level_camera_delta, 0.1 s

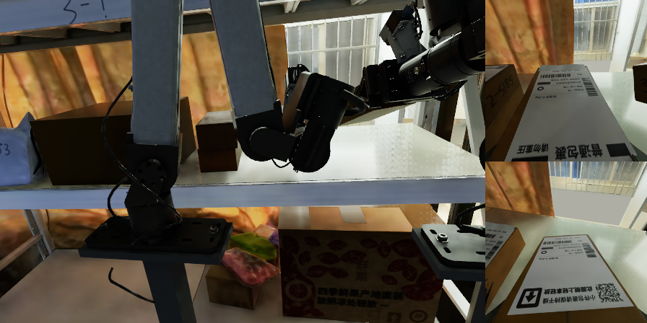R 251 88 529, -15 38 91, 99 1 16, 82. L 83 142 544, 2 7 100, 100 3 -2, 78. Camera 236, -3 35 94, 100 9 0

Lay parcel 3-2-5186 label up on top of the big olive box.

R500500500500500500494 L497465513503497512495
